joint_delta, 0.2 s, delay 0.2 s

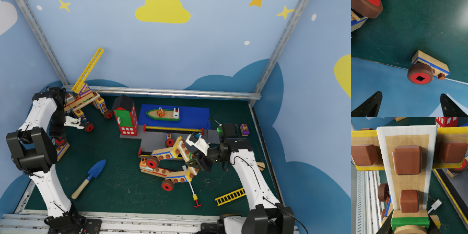R joints 7 74 60 -62 -51 -50, 228 -150 193, 8 78 -62, 91 -31 -29, 31. L joints 16 120 108 -74 -16 91, 389 470 119, -1 29 -96, -96 -27 -7, 80. Camera -115 -76 901, 62 -1 -78, 3 -100 3

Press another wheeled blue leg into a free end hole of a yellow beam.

R588473465575516413469 L494523498476468506501
